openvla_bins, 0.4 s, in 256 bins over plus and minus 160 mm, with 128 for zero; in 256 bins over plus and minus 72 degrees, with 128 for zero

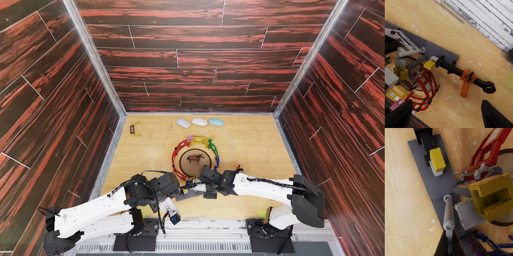R 56 301 814, -32 40 86, 7 -90 44, 7. L -102 296 709, 23 41 88, -79 61 -7, 83. Camera 911, 0 -62 -78

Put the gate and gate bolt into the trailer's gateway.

128 130 130 128 128 128 0 128 128 128 128 128 128 224
